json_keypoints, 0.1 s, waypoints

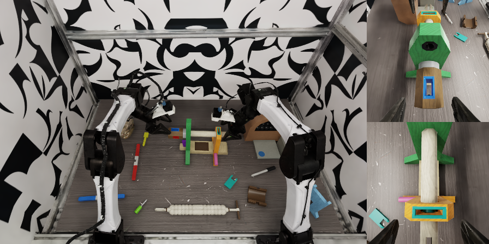R 410 -113 161, 1 53 -85, 100 -4 -1, 80. L 421 125 182, -3 -77 -64, -100 3 0, 60. Camera -126 59 882, 63 0 -78, 0 -100 0
{"right": {"points": [408.7, -176.8, 262.4, 360.3, -111.3, 161.0, 460.2, -115.0, 160.3]}, "left": {"points": [423.8, 217.1, 259.0, 381.0, 126.2, 182.3, 460.7, 123.4, 182.5]}}

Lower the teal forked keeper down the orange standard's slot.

{"right": {"points": [407.0, -178.2, 269.1, 360.0, -112.6, 167.2, 459.9, -116.5, 167.6]}, "left": {"points": [424.7, 214.9, 260.3, 380.6, 124.9, 183.0, 460.8, 121.3, 183.2]}}
